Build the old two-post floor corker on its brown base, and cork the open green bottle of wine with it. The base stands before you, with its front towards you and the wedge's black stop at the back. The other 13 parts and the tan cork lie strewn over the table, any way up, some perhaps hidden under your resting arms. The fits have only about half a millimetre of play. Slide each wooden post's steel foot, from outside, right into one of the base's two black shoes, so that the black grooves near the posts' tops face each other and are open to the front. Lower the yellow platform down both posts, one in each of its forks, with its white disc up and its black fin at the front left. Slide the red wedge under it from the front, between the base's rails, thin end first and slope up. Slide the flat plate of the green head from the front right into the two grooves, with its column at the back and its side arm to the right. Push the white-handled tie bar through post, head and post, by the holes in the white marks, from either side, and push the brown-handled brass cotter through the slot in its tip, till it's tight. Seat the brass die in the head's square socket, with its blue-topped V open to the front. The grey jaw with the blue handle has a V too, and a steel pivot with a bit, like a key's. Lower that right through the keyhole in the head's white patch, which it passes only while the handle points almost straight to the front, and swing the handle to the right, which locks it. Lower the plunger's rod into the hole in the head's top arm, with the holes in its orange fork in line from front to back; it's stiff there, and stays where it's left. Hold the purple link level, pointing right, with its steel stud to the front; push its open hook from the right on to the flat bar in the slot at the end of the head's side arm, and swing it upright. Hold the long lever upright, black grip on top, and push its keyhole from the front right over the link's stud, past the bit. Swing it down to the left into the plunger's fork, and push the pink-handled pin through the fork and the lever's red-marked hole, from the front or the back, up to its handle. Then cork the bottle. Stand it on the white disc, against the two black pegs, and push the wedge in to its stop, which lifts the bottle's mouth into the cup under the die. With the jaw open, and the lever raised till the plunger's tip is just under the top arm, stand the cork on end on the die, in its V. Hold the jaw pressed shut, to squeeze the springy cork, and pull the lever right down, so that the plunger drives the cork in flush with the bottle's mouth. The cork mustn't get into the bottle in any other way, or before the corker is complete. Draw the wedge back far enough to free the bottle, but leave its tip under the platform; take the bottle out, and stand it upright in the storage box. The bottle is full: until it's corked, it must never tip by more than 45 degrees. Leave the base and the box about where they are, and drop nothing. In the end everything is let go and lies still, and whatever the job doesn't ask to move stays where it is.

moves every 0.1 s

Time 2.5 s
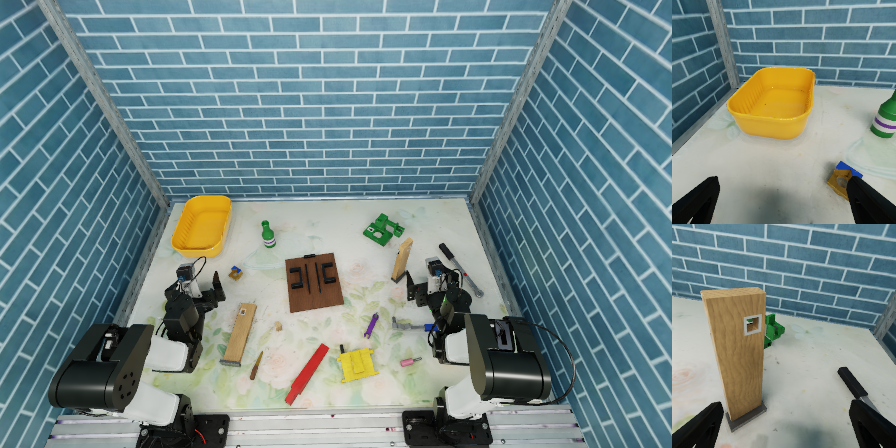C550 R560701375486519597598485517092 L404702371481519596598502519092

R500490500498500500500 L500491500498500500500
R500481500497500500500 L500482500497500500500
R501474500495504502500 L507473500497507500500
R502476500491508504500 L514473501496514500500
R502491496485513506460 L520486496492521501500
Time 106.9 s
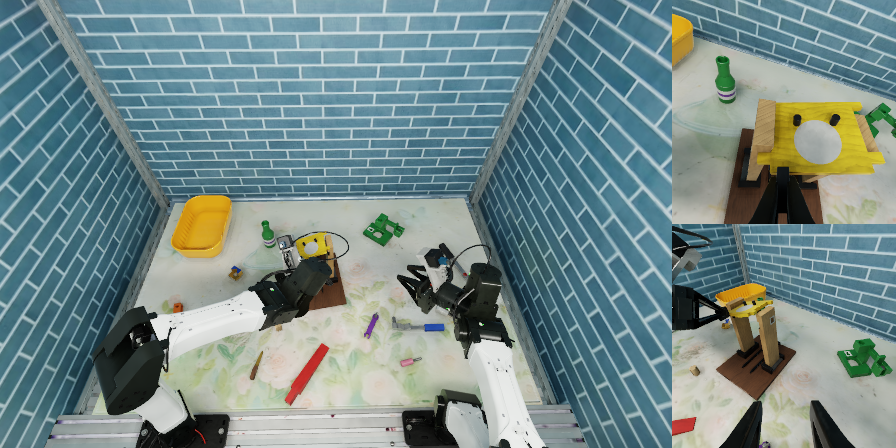C550 R538673355431527567570502571036 L477683371498547588595474516008

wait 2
L500501500
L500502500
L500504500
L500506500
L500507500
L500507500
L500504500
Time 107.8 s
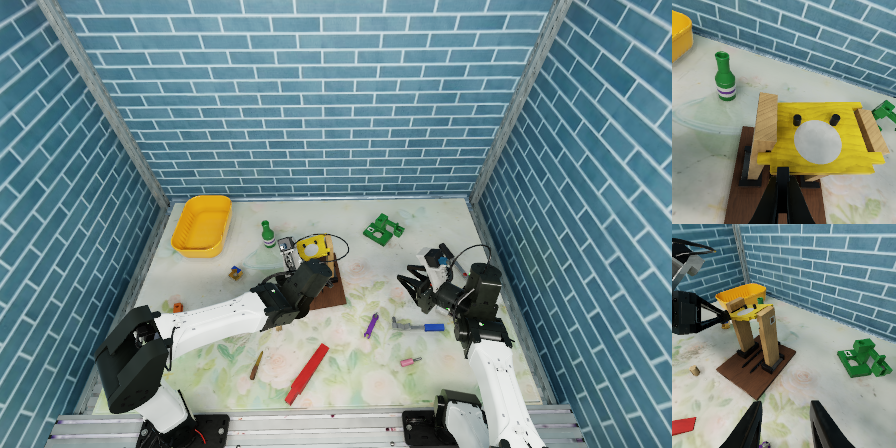C550 R538673355431527567570502571036 L477686371498548588595475516008

hold
hold
hold
L502506501
L504511501502500498493
L502518501501499499493
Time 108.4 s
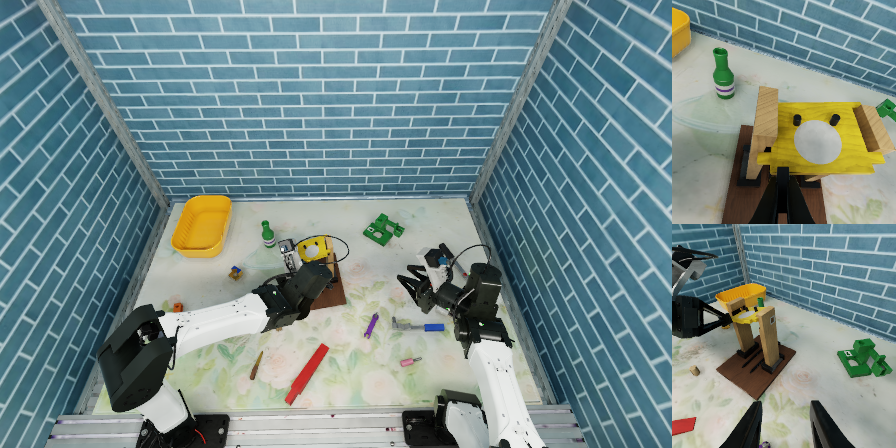C550 R538673355431527567570502571036 L477688371498547588595474516008

L501521500501499500493
L500521499500499504493
L498521498500499507493
L499519498499499512493
L500518498499499517493
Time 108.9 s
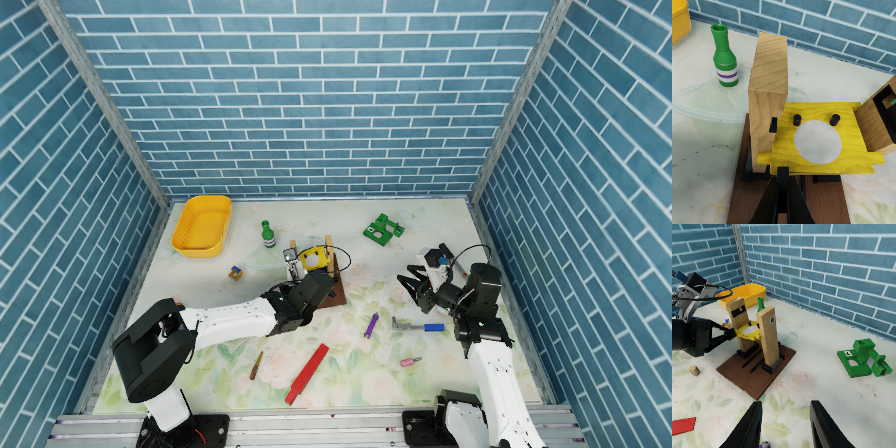C550 R538673355431527567570502571036 L477699371494550586597482517008

L502516500499499517493
L505512502500499517493
L504510502501499512493
L502510501502499508493
L500506500502499505493
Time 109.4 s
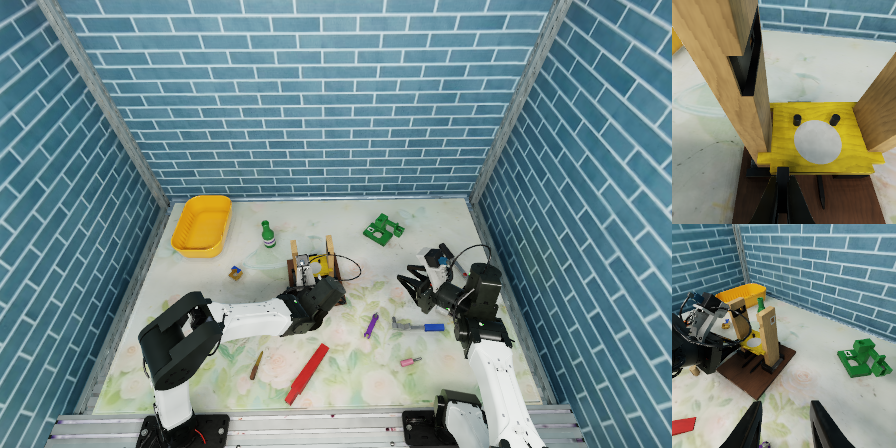C550 R538673355431527567570502571036 L478707371487551585599498516008

L501505500502499503493
L500505500
L500508499
L500509498
L500507498
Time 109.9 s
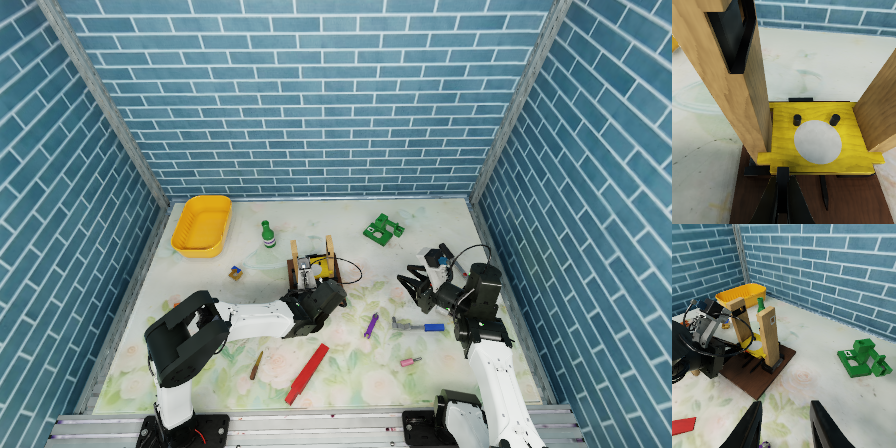C550 R538673355431527567570502571036 L478710371486550586599499517008

L500507498
L500507498500500502493
L500506498
L500504498
L500502498
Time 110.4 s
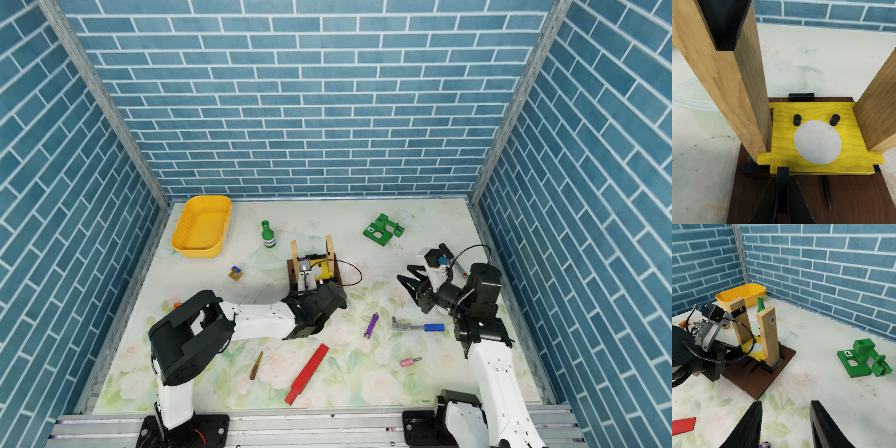C550 R538673355431527567570502571036 L478712371486550586599499516008

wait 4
L498499500
L498499500
L498499500
hold
hold
hold
L499504501501499500493
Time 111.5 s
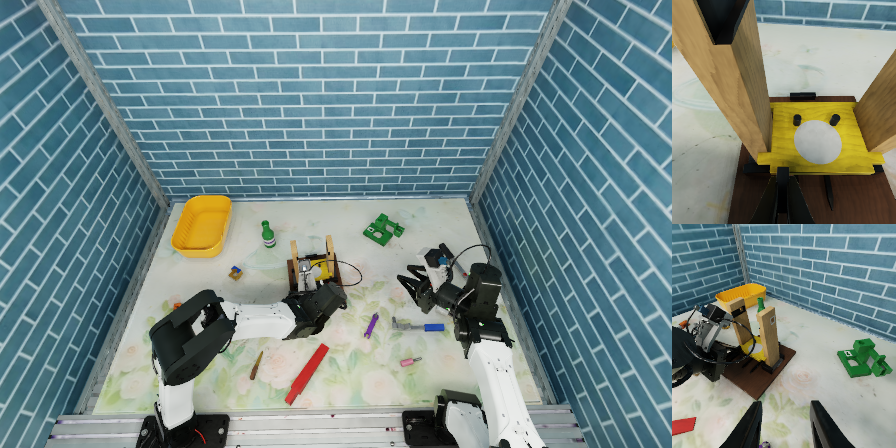C550 R538673355431527567570502571036 L478712371485550585599500517008

L499508501
L500508501
L501509501
L502507501
L502508501
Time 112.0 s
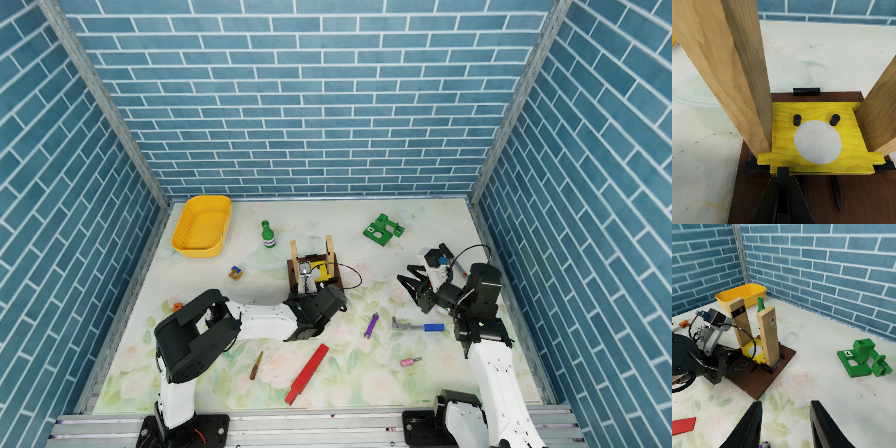C550 R538673355431527567570502571036 L477715371484549586598501518008

L502507501
L502508500
L502508500
L502507500
L502505501
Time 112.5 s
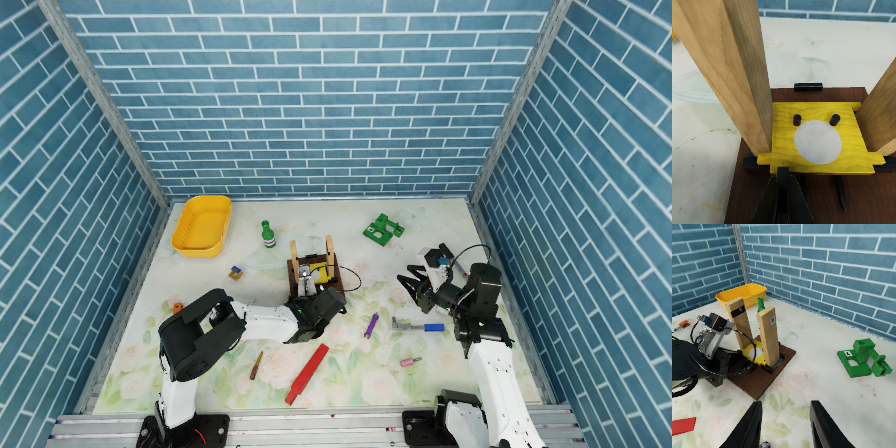C550 R538673355431527567570502571036 L477717371484549586598501518008

L502503500
L503503500
L503503500
L503503500
L502503500
L502503500
L503503500
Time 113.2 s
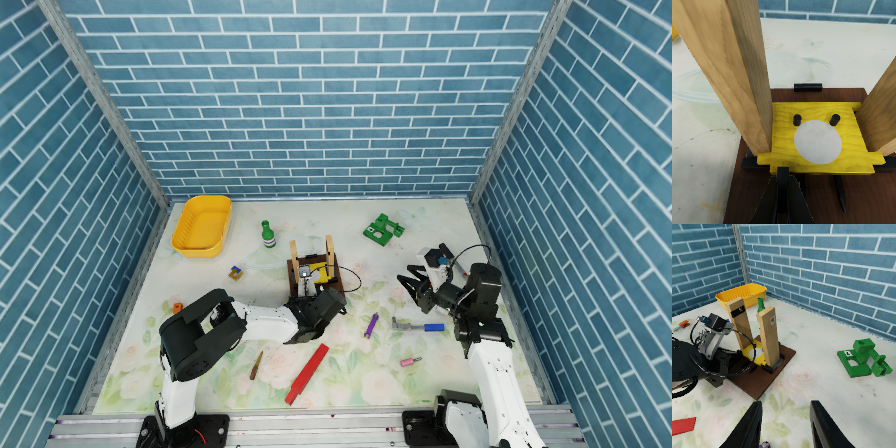C550 R538673355431527567570502571036 L477717371484548586598501518008

L503503500
L503502500
L503502500
L503502499
L501501500499501500493
L499501500500500500493
L499501500500500500526
L499501500500500500526
L499500500500500500520
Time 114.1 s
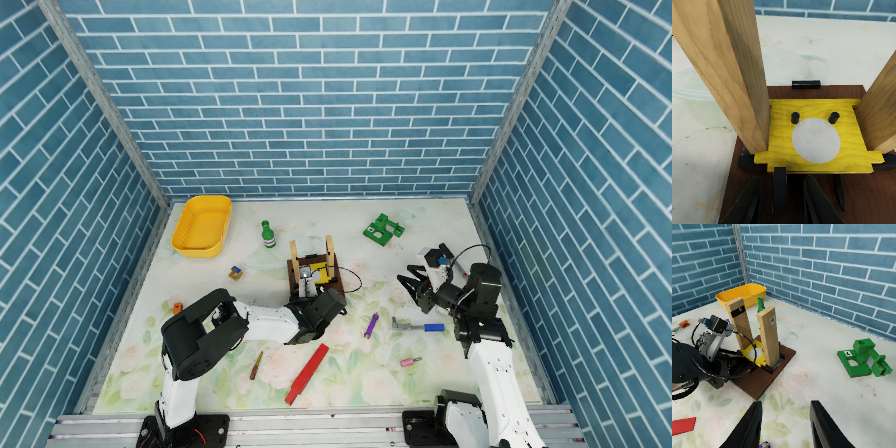C550 R538673355431527567570502571036 L478719371485549586599500517032

L498497500
L497496500
L496496500
L496496500
L497496500
L498495501
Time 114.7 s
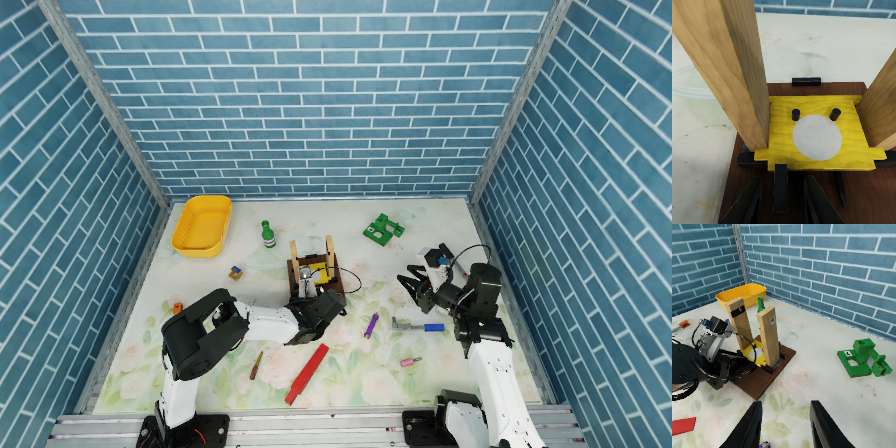C550 R538673355431527567570502571036 L478719370485549586599500517032

L498495501
L498495501
L498495501
L498495501
L499496501
L499496500
L499496500
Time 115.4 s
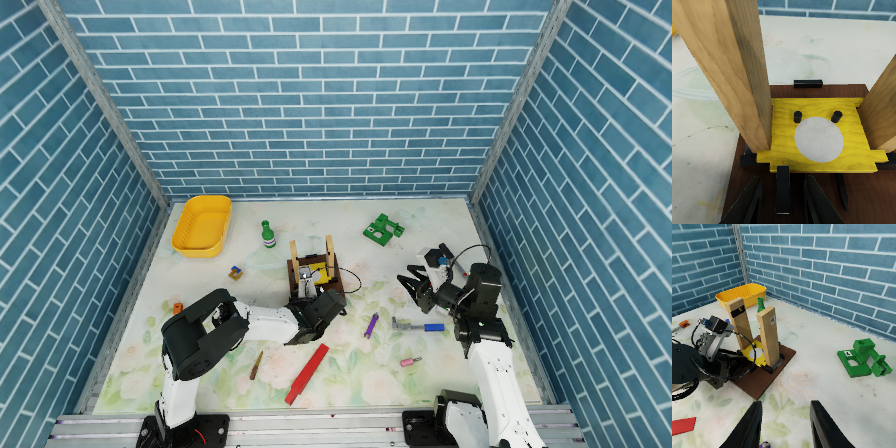C550 R538673355431527567570502571036 L477719371484548586598501518032

L500497500
hold
hold
hold
R494508511496501502500 L500500498
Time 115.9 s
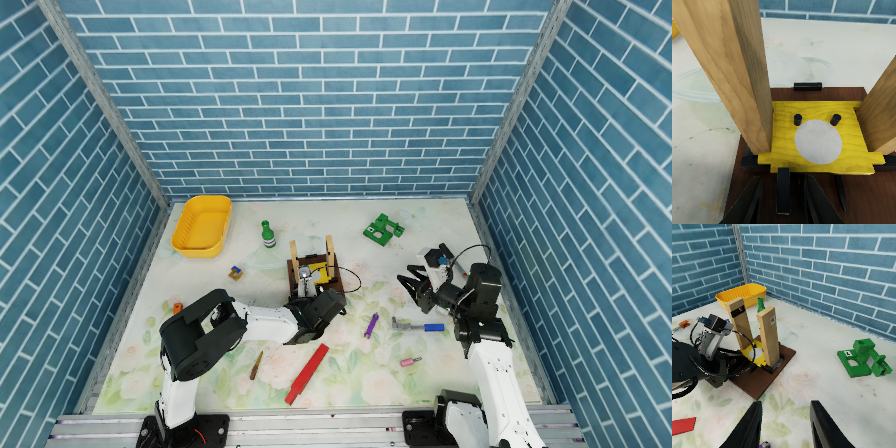C550 R538673355431527567570502571036 L477718371484548586598500518032

R488516523493502504500 L501498496
R484522532490503506500 L501497493
R483525536489505508500 L502495492
R482522535490506508500 L502495491
R480515534494506508500 L503496490
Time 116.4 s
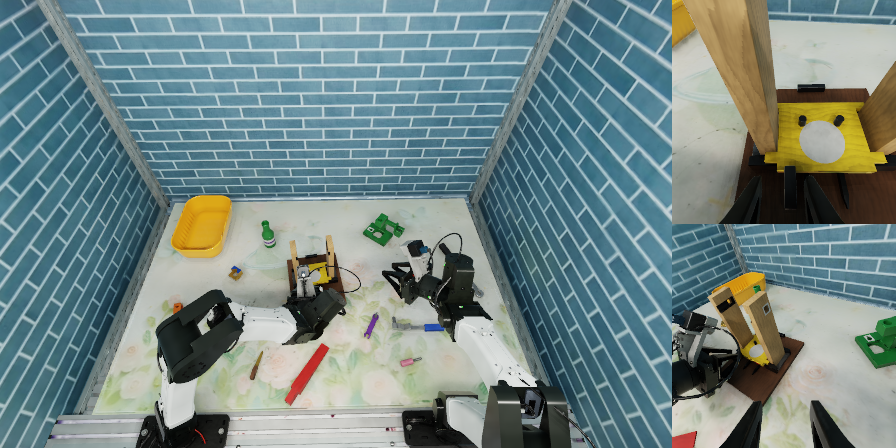C550 R530685364429534562570519569036 L476716370483548586598502518032

R479516533494506508464 L504496487
R478516532493507509464 L504496486
R477514532494507509485 L504495485
R476513531494506509500 L505489482
R475513531494505508500 L506483479499500498500
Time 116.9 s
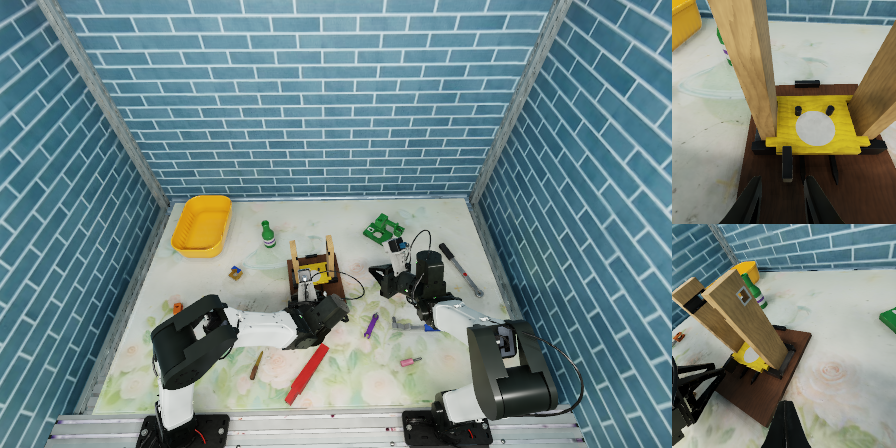C550 R521699373429539559571535561000 L478714364484548586598502517032

R476512529495504508500 L507479478
R476514528494503507500 L503485492500503492468
R476517528494503507500 L498493505500506487468
R481510524496503506500 L497501508499506488486
R482511521497503505500 L498505514499509487500
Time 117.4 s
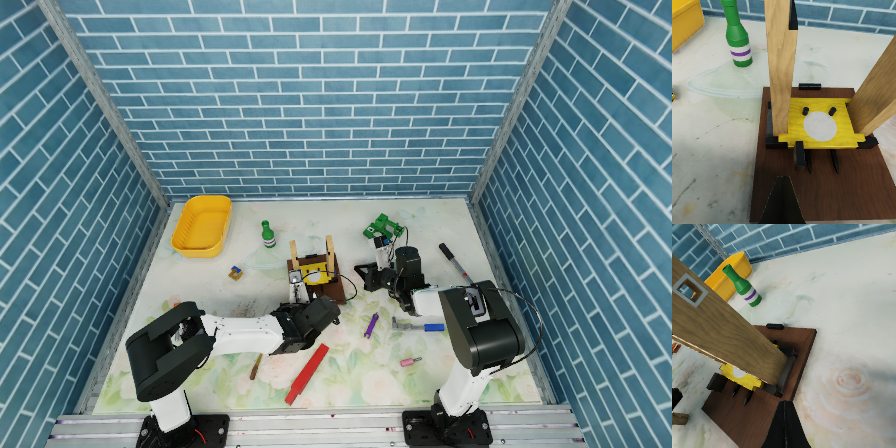C550 R512709380429542556570547554000 L474710362489549586599495515000

R482511520497503505500 L504503517501512486500
R479515520497502504500 L502503517502513485500
R479517517496502504500 L503499518504513485500
R480512514498501503500 L507496518505514484500
R480508513500501503500 L508495517505515485500
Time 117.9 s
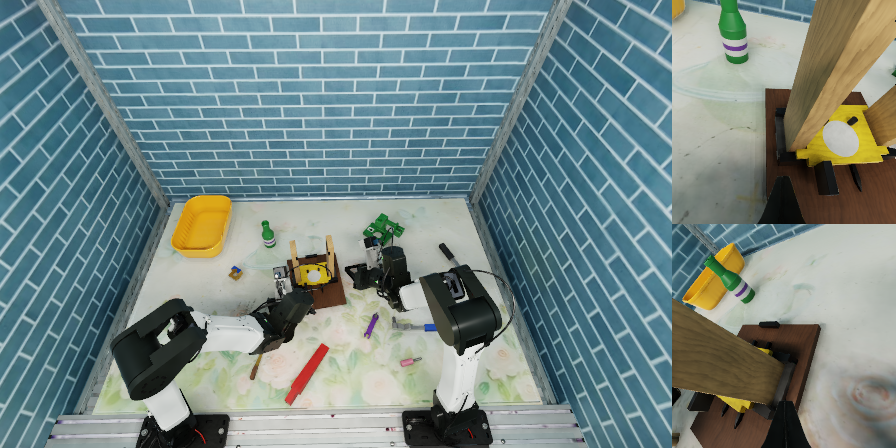C550 R505717384428544553569553549000 L467714368502550586598483508000

R480503512 L506494517505514486500
R480501511 L505494516505513486500
R486499509 L506494514505512487500
R492497509 L507494512505511488500
R496497508 L508494511505511489500
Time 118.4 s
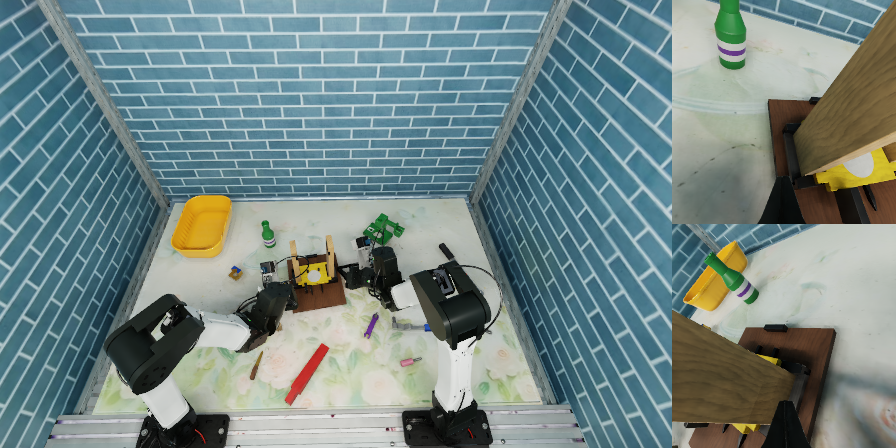C550 R500718385427543553568554549000 L463715373513547587596472500000

R497498507 L508495510504511490500
R497498507 L505497510504511491500
R497498506 L504500510504511491500
R497499505 L507501506503510493500
R498499503 L511504507502508495500
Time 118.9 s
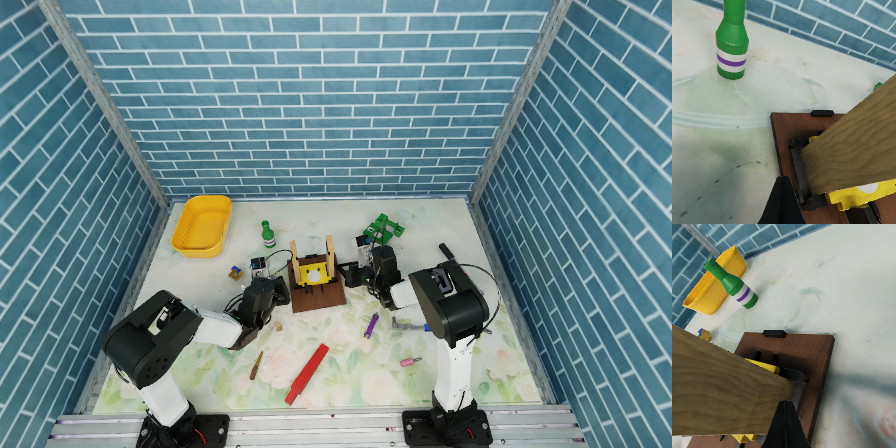C550 R499718387427542554568554549000 L459714376521543588594465495000

R498499501 L514505507502507496500
L512506508502506497500
L513503510502505497500
L516499511503505496500
L519496512503505496500
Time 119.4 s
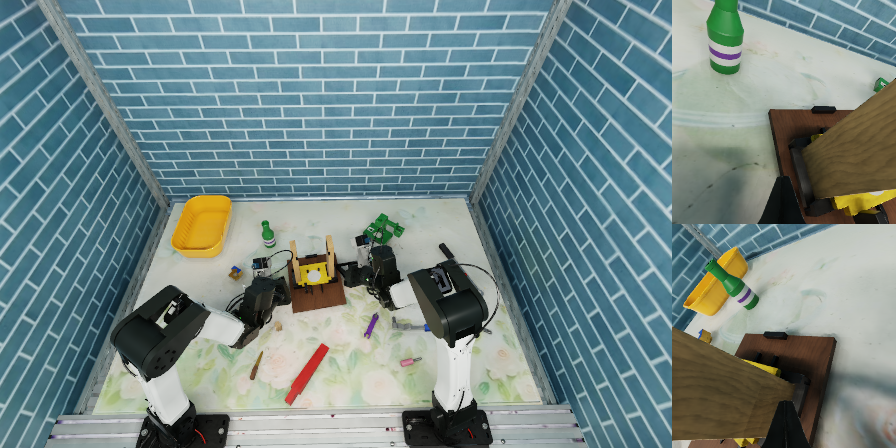C550 R499718387427542554568554550000 L460717378523544587593465493000

L519498511503505496500
L517498508503504497500
L515499505502504497500
L513499504502504497500
L512498504502504497500
L512498504502504497500
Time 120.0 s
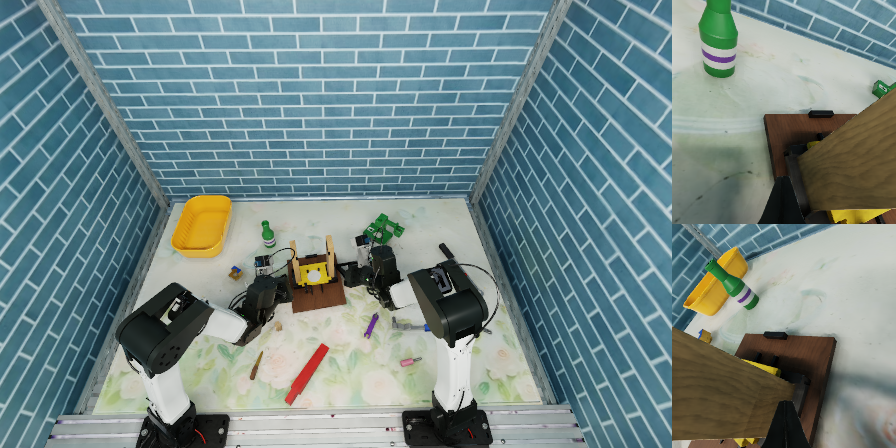C550 R499718387427542554568554550000 L461717380523544587593464493000

L513498504502504497500
L511498503502504498500
L507498502502503498500
L505498500
L503499500
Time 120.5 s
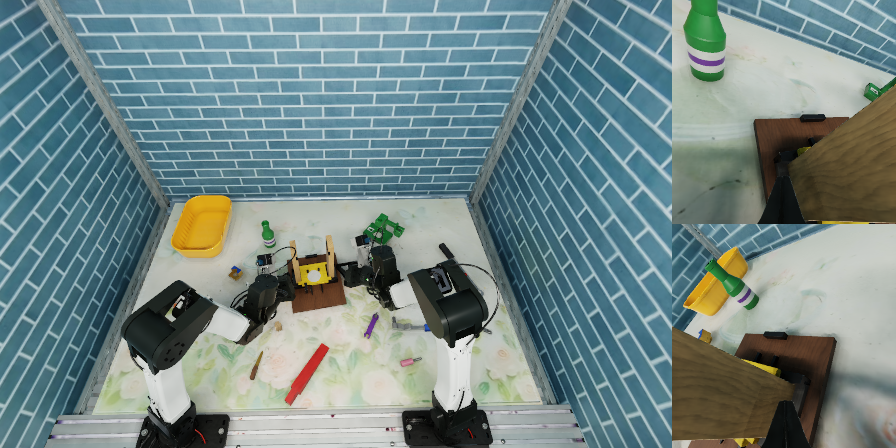C550 R499718387427542554568554550000 L464716381526541587592462490000

hold
hold
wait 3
R499500500 L501502500
R497501500 L503502500
R496501500 L505502500
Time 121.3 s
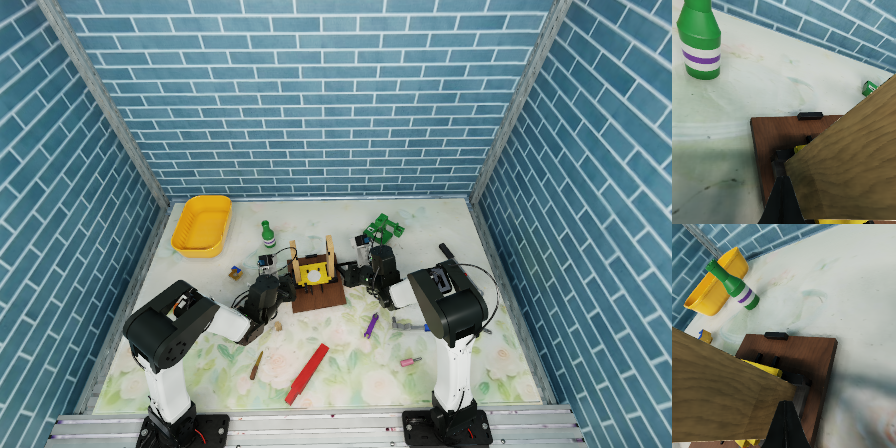C550 R499717387427542554568554550000 L465717381527541587592462489000

R495502499 L506500501
R495503500 L506500501
R496504500 L504501501
R496504500 L504501501
R496505499 L503501501
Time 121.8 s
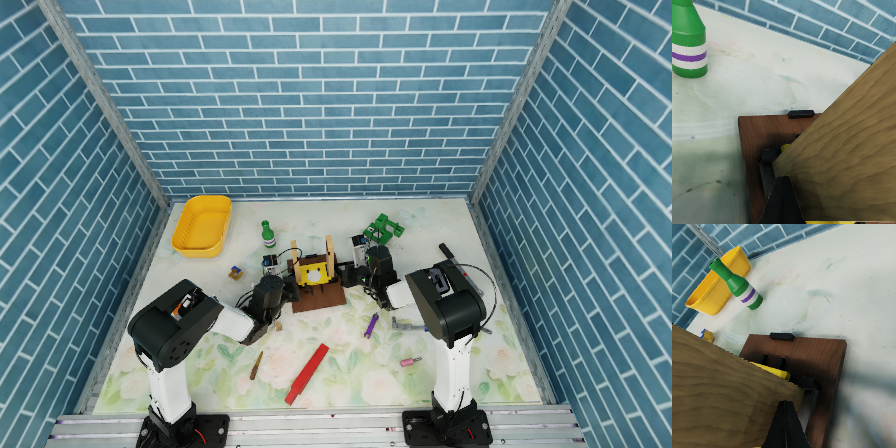C550 R497717386427542554568553550000 L468717381528541587592463487000

R497504500 L503501501
R498504500 L501501501
R499503500
R499503500
R499503500
R499503500
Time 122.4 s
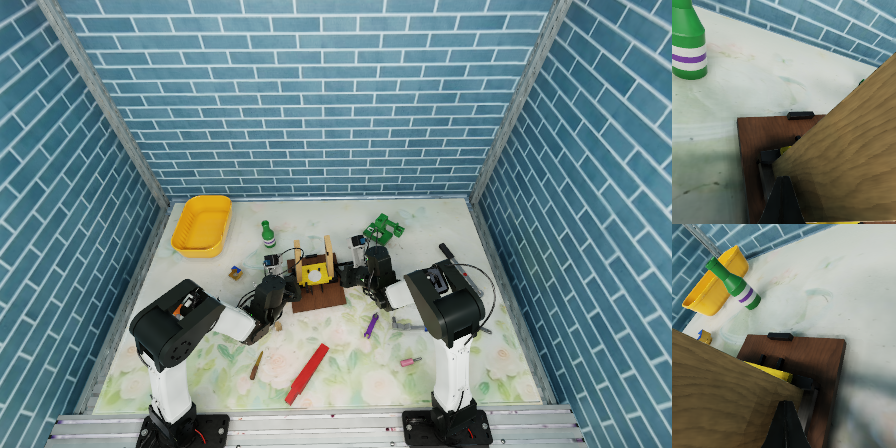C550 R496718387428542555569553550000 L468717381527540587592463488000

R499502500
hold
hold
hold
R506498498 L496499495
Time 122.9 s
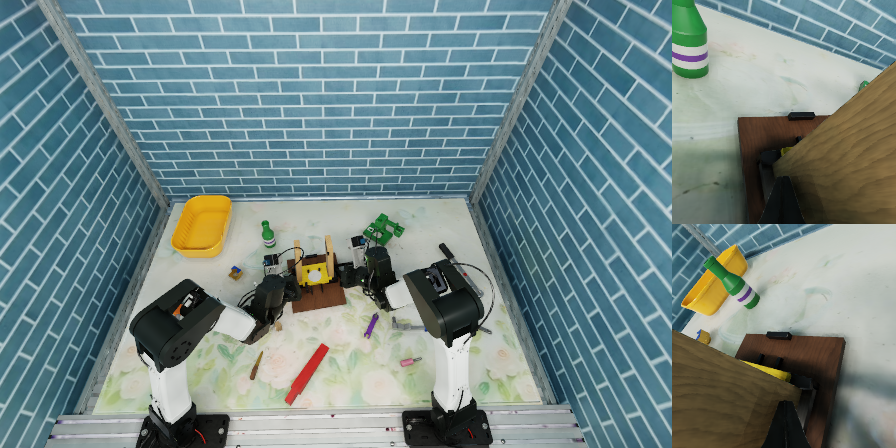C550 R496718387428542555569553549000 L468717381527541587592462489000

R513497497 L491498491
R519496495 L485497488
R523494493 L481494485
R530483490 L482485488
R532469488502498499500 L484480490502500499500
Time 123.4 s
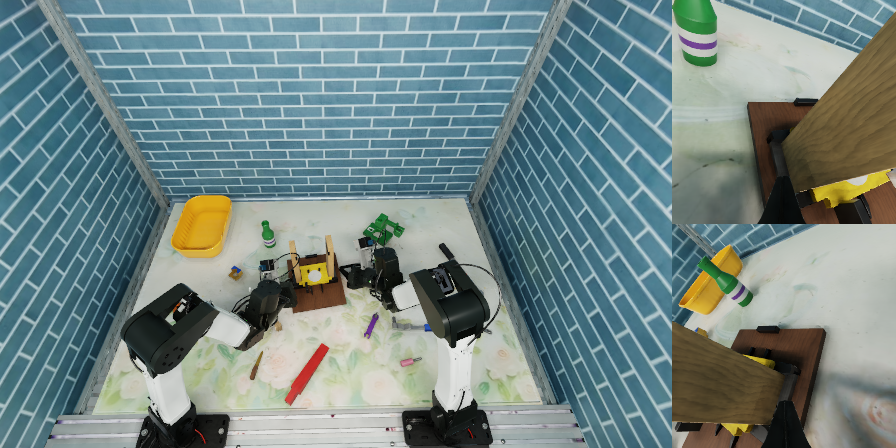C550 R503718386428543555569554548000 L465717376528542586592462488000

R528468487502497499500 L486483493
R526470482504496496500 L484488489499499502538
R526477474504495494500 L482493483497499504538
R529480469505494492500 L480494479495499505525
R529476467508494492500 L486496469493501507500
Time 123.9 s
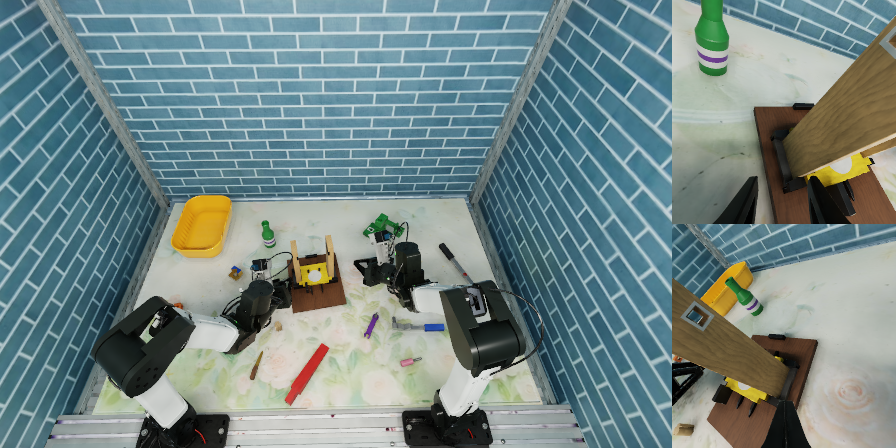C550 R513704381429540558570547554000 L462711372528543586592462489037

R528476466510493491500 L492501460492503509500
R526479463509492491500 L494507452490503511500
R525480464509493491500 L493510449490504513500
R525480466509494492500 L489511450490503513500
R524480466509495493500 L487510451491503513500
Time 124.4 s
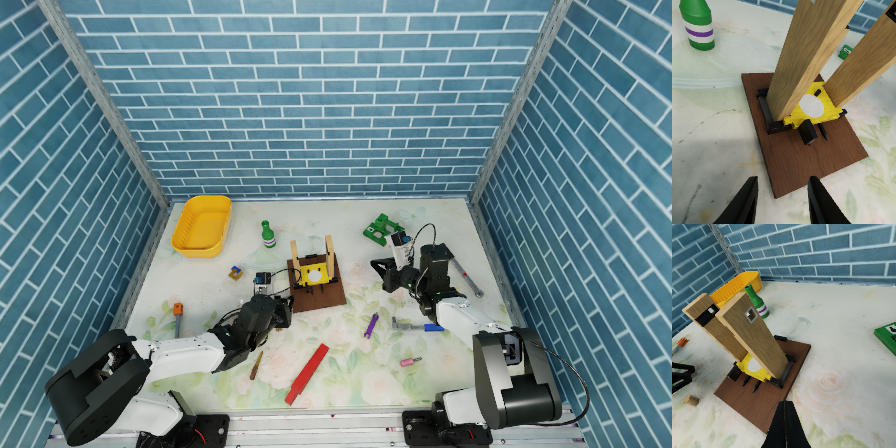C550 R523690372429535561571530564000 L465708355533552579593469482037

R518489473506495494500 L485511463493501512500
R517489472506495494500 L484513463493501512500
R518489471506496494500 L483515460493501512500
R522484467508496494500 L484514453493503512500
R516488472507496495500 L484512465495501510500
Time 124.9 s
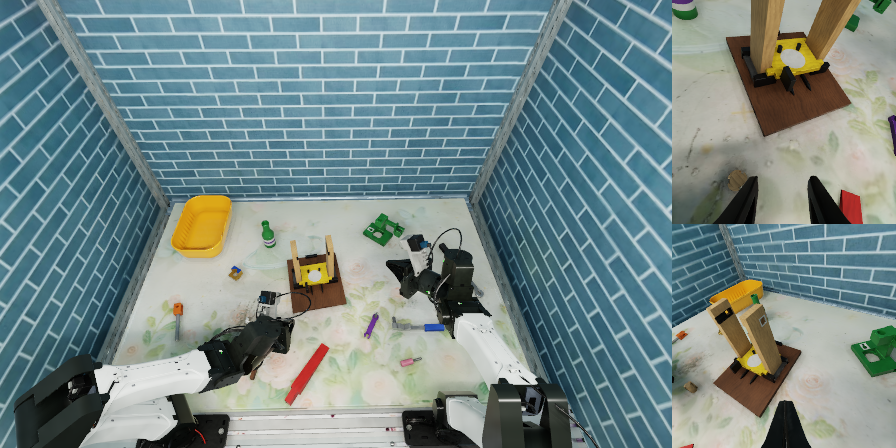C550 R532680365431530565571515569000 L467709339535560572594476474037

R514490471506496495500 L482514466494500511500
R514492468506497494500 L482516464494501512500
R518487465508498494500 L484514457493503512500
R512491471506497495500 L484510469496501509500
R504503479501496497500 L483508471496500509500
